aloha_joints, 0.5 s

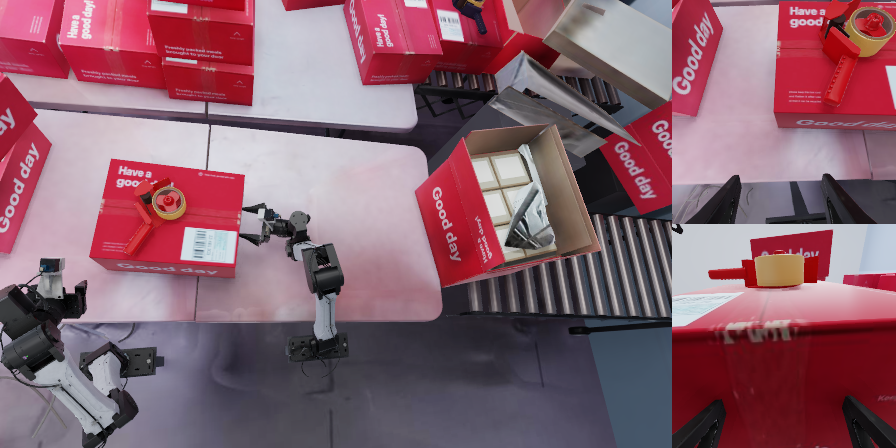R joints 11 128 58 67 -69 0, 413 -63 119, 15 99 -1, 99 -15 -4, 89. L joints 34 55 86 -85 24 30, 188 353 331, 67 -4 -74, -7 -100 -1, 62. Camera -9 -23 1415, 29 -25 -92, -8 -97 24
[0.586, 0.955, 1.497, -1.491, 0.417, 0.528, 0.65, 0.200, 2.228, 1.005, 1.176, -1.212, -0.009, 0.94]

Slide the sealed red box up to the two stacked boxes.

[0.586, 0.952, 1.485, -1.491, 0.425, 0.528, 0.65, 0.367, 2.267, 1.109, 1.141, -1.024, -0.002, 0.95]
